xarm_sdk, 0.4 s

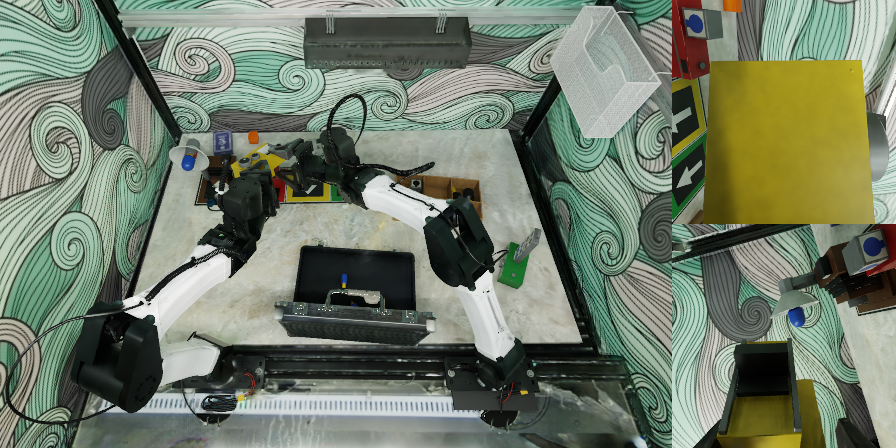R 443 187 220, 35 91 -21, -31 -10 -95, 58. L 394 206 235, 96 -4 -27, 28 7 96, 53. Camera -136 26 888, 52 2 -85, 1 -100 -2
right.set_servo_cartesian([442.5, 186.6, 220.3, -102.4, 14.2, -23.8])
right.set_gripper_position(543)
left.set_servo_cartesian([393.9, 206.2, 234.6, 106.0, 4.3, 88.9])
left.set_gripper_position(497)

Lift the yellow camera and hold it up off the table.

right.set_servo_cartesian([446.7, 186.7, 227.2, -101.4, 13.7, -23.9])
right.set_gripper_position(546)
left.set_servo_cartesian([394.2, 206.0, 236.1, 105.6, 4.5, 88.8])
left.set_gripper_position(338)
